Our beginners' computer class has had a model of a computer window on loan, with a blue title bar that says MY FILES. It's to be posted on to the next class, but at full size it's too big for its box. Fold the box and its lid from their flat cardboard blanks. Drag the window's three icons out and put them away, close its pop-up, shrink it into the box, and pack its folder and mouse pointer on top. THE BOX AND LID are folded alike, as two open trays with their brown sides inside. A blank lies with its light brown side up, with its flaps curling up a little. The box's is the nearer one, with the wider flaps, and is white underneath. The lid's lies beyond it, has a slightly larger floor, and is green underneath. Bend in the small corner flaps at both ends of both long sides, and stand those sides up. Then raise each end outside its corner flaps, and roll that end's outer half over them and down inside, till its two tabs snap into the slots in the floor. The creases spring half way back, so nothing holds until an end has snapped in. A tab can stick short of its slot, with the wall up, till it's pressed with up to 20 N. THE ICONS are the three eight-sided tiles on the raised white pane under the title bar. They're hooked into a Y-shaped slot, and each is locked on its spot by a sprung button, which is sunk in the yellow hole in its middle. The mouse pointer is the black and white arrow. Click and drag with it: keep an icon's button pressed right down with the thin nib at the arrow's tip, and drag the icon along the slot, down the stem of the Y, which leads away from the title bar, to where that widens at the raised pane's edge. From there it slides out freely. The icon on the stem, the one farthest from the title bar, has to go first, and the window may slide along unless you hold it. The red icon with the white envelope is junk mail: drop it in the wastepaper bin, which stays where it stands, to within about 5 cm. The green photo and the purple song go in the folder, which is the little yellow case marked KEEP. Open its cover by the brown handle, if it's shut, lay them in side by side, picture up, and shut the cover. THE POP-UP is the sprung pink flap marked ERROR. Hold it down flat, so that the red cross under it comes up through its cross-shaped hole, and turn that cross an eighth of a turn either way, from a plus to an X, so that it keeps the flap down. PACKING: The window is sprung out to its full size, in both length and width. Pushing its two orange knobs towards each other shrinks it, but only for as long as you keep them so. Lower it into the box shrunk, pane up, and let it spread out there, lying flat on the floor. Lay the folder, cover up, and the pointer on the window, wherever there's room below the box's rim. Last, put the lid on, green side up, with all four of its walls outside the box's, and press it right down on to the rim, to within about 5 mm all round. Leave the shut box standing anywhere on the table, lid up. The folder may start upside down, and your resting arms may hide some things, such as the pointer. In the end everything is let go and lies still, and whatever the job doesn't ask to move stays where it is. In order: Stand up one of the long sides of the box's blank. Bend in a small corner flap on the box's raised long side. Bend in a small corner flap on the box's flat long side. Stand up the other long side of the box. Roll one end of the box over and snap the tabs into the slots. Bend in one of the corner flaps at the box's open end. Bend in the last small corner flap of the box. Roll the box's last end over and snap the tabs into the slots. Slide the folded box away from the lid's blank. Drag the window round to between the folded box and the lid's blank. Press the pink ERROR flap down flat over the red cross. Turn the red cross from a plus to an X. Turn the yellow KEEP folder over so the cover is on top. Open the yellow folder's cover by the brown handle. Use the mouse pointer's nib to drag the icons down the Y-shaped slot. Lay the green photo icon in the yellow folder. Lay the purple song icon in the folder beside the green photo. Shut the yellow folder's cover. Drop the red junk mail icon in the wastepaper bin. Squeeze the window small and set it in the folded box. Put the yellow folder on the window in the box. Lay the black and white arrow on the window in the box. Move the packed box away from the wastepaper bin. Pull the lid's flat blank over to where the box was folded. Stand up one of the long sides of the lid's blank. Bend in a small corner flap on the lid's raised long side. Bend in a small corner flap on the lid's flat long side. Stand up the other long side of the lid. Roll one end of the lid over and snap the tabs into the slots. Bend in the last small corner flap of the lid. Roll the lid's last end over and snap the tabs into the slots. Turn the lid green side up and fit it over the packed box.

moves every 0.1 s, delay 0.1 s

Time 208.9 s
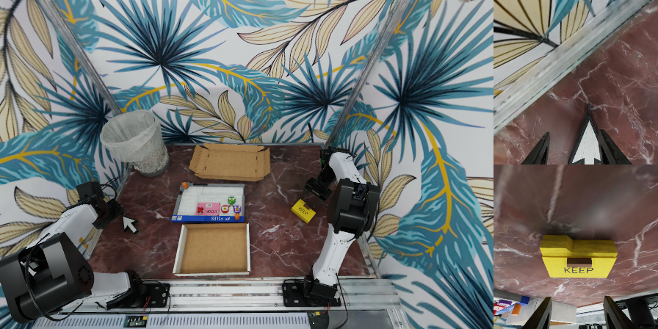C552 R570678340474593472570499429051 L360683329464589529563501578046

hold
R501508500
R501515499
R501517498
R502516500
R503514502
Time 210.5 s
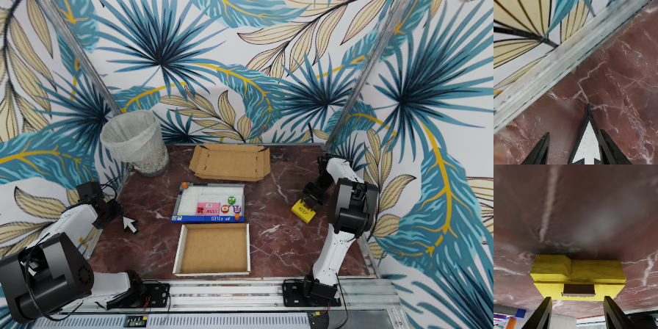C552 R570687340474593474570500429051 L360683329464589529563501578046

R502507498
R502507498
R501507498
R501507498
R501507498
R501507498497499501500
R501507498497499501500
R501507498497499501500
R500507498497499501500
R500507498497499501500
R500507498
R500507498
R500507498497499501500
R500505498
R501502499
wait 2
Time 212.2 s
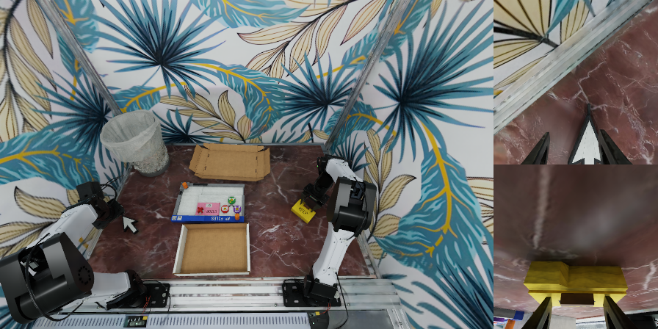C552 R570689339474592472570499429051 L360683329464589529563501578046

hold
hold
hold
hold
hold
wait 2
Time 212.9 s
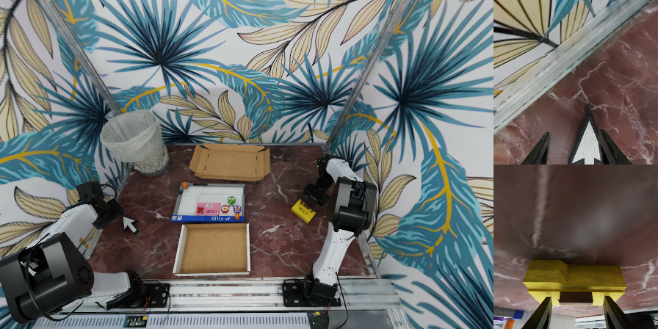C552 R570688339474592472571499429051 L360683329464589529563501578046

R500500501500500500495
R500500500500500500495
R500500500500500500492
R500500500500500500492
R500500500500500500492
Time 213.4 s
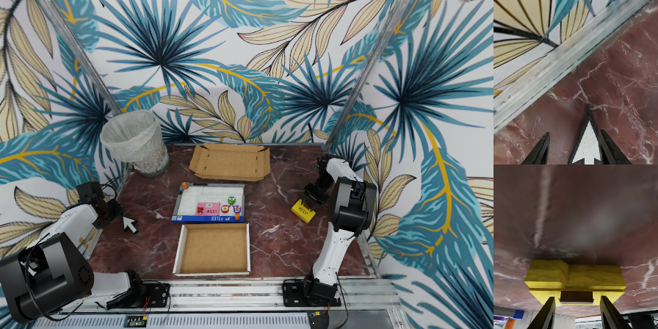C552 R570688339474592472571499429042 L360683329464589529563501578046

R500500500500500500495
hold
hold
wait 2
R500500500500500499495
R500501500500500500495
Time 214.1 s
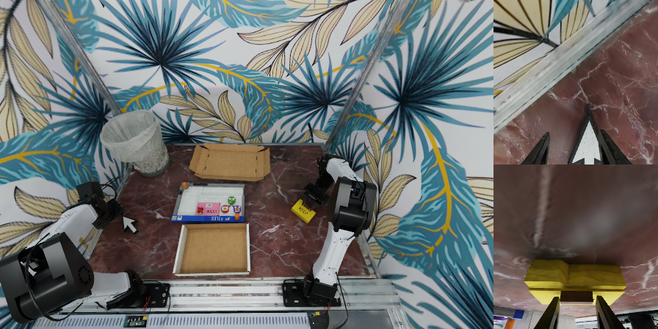C552 R570688339474592472571499429035 L360683329464589529563501578046

R500500500500500500492
R500501500500500499492
R500501500500500499492
R500501500500500499495
R500500500500500500495
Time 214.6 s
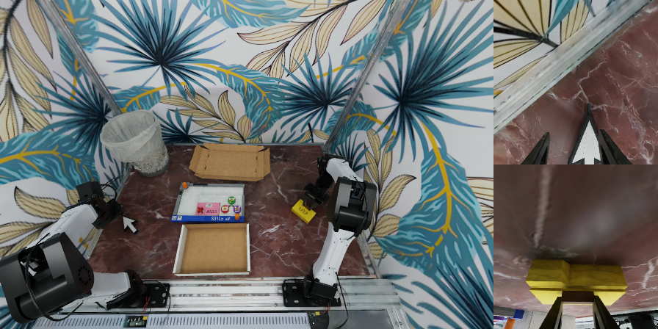C552 R570688339474592472571499429029 L360683329464589529563501578046

R500501500500500500506
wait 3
R499497500507500493500
R499494499513500487500
R498491498519500482500
R499488502522500478500
